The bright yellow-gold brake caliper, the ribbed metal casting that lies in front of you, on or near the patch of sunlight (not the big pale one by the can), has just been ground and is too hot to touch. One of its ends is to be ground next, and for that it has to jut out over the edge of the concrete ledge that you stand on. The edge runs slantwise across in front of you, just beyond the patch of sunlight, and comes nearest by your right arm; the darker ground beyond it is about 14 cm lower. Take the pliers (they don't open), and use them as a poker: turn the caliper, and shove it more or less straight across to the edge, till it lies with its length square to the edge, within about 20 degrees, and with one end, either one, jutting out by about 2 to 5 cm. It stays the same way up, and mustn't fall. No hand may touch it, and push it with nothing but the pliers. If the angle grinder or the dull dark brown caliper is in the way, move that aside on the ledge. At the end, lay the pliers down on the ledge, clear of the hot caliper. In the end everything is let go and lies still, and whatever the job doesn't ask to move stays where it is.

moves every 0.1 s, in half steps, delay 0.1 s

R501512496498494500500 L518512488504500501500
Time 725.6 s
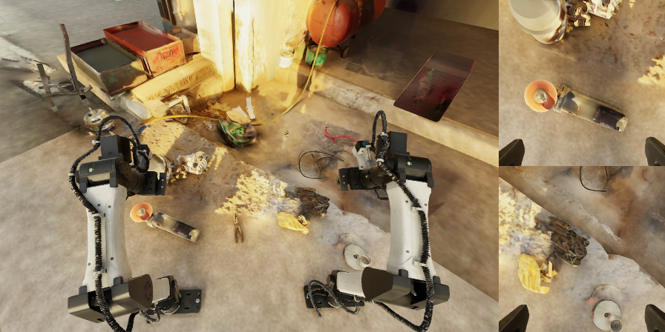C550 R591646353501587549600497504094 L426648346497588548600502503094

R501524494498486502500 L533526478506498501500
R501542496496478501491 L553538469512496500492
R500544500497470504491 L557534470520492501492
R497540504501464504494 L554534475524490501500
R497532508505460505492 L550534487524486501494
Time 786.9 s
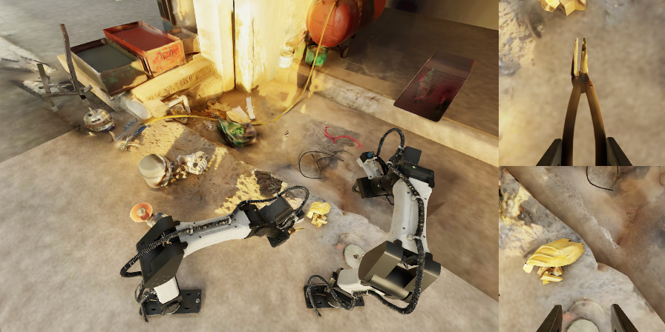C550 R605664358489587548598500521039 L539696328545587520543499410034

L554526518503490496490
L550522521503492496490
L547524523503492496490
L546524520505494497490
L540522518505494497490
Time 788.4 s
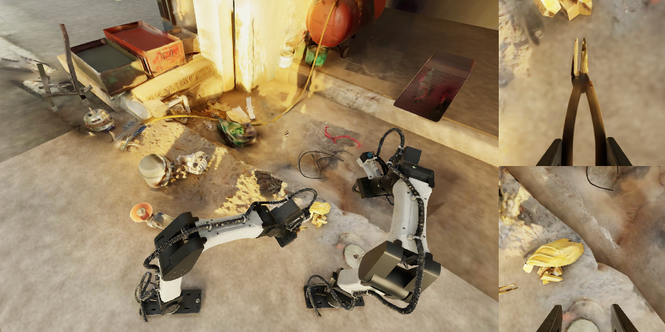C550 R605664358489587548598500521039 L544700331544587522546499411034

L533516511503496496490
L533518511503496496490
L533516513503496496490
L533516511503496496490
L531518510
L531518510
L531518510
L531518510
L531518510
L527514510
L519506507
L512498504
L508496503
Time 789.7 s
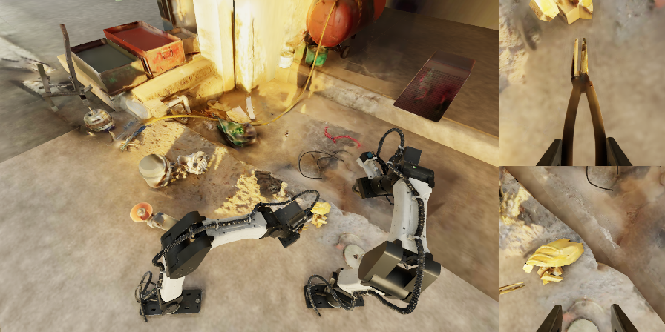C550 R605664358489587548598500521039 L547702332544587523547499412034

L506496503
L506498501
L506498501
L506498501
L506498501
L506498501
L504498501
L504498501
hold
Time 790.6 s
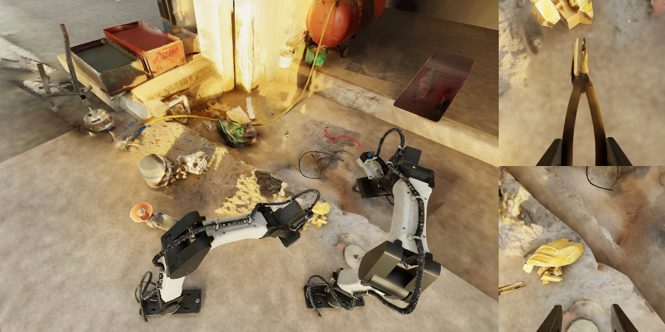C550 R605664358489587548598500521039 L548702332545586523547499412034

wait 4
L506512503
L511520508499500504490
L520526513
L524526515
L526520518
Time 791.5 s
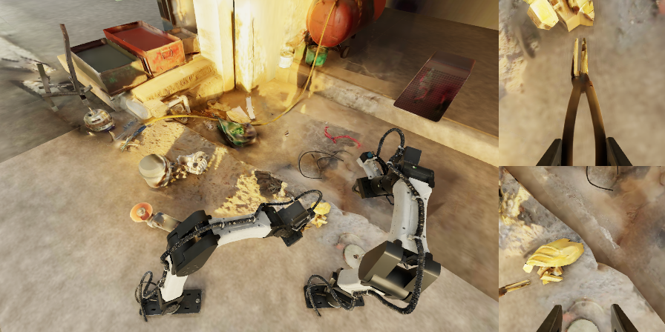C550 R605664358489587548598500521039 L551706334543587523547500412034

L527510522
L531504526502498498490
L528502528503498496490
L524502530
L524498534503496494490
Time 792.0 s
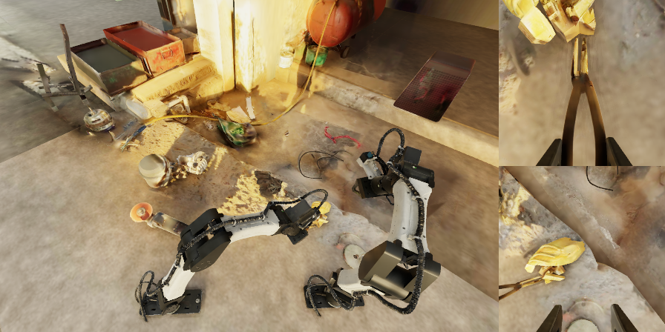C550 R605664358489587548598500521039 L557709337543587523547500412034

L524492532503496492490
L522488531505496493490
L520488533505496493490
L517486535505496493490
L511486534505496493490
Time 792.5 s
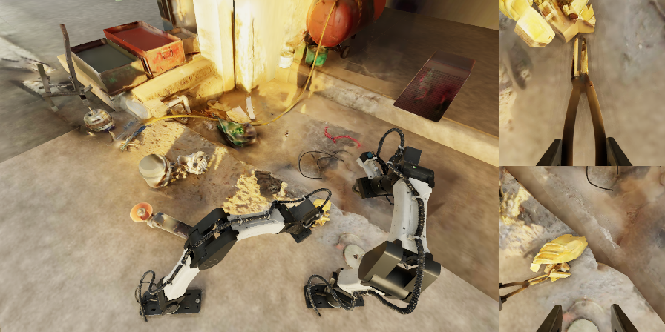C550 R605664358489587548598500521039 L560710338543587523547500412034

L509486534505496493490
L507486535505494493490
L507486535505494493490
L507486535505494493490
L504486533505494493490
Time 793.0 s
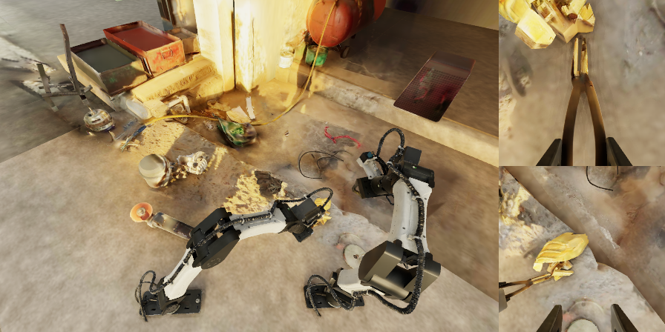C550 R605664358489587548598500521039 L562710339544587523547499412034

L504486533505494493490
L502486531505494493490
L502486533505494493490
L502486533505494493490
L502486531505494493490
L502486533505494493490
L502486533505494493490
L502486533505494493490
L502486533505494493490
L502486533505494493490
L502486531505496493490
L504486527505496495490
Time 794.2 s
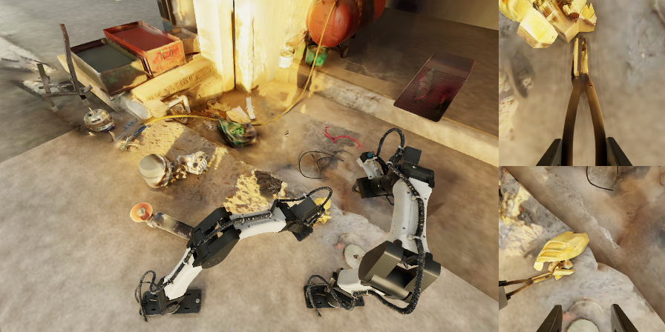C550 R605664358489587548598500521039 L561710341544587523548499412034

L506486517505498495490
L509488509505500495490
L507490505505500497490
L507490505505500497490
L507488505505500497490
L507488505505500497490
L507488505505500497490
L507488505505500497490
L507490505505500497490
L507490505
L507490505
L507490505505500497490
L507488511505498495490
L506486515505498495490
L506484517505498495490
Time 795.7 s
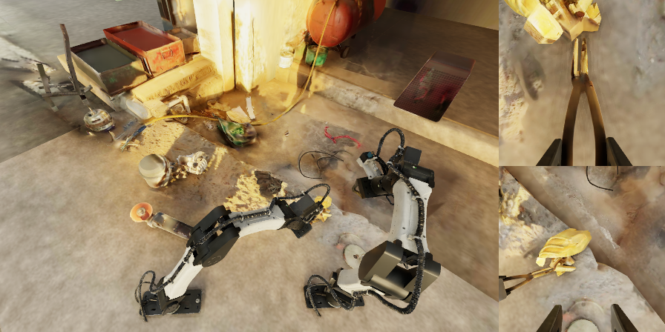C550 R605664358489587548598500521039 L561709343545586524549499413034

L505484519505498495490
L505484519505498495490
L504488515505498497490
L505490511
L505492507
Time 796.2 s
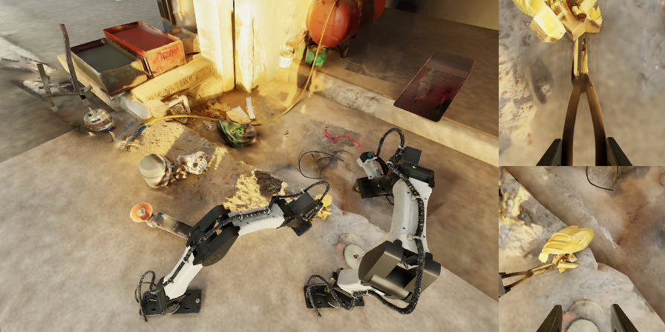C550 R605664358489587548598500521039 L561708345545585526551500414034

L503494506
L503494505
L501496504
L501496504
L501496504
L501496504
L501496504
L501496504
L501496504
L502496502
L502496502
L502496500
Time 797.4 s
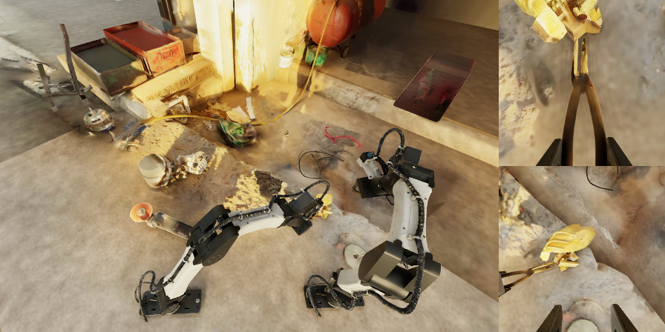C550 R605664358489587548598500521039 L562708346546585527551500414034

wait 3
L484486484503500494490
L466476467505500491490
L445480448508502485490
L427478427508502483490
L428484419507504481490
L436508420507506477490
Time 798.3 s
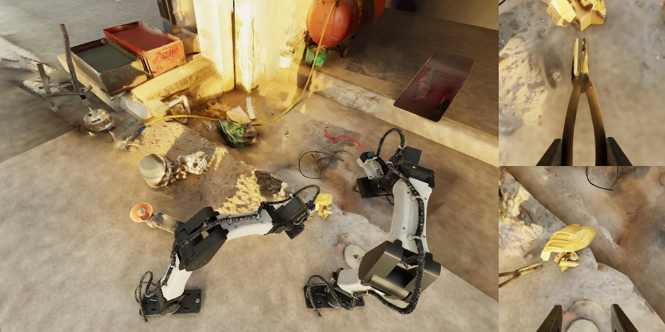C550 R605664358489587548598500521039 L552705342552578534553502415034

L443530417510508475490
L450540420507508477490
L454538425507508477490
L462524436508506475490
L466514443510506475490
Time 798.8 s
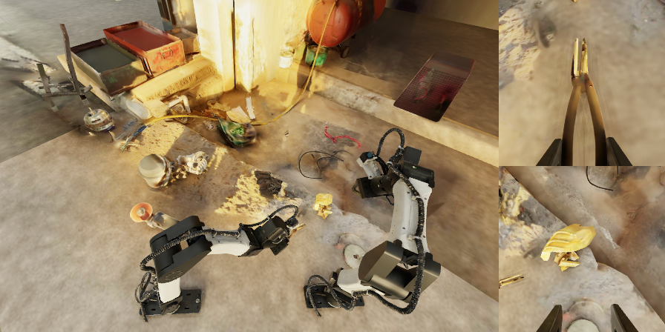C550 R605664358489587548598500521039 L540714331563567540552502415034

L475506450507506481490
L495502463504506484490
L510502471502506488490
L508506473499506492490
L500528470494506501490
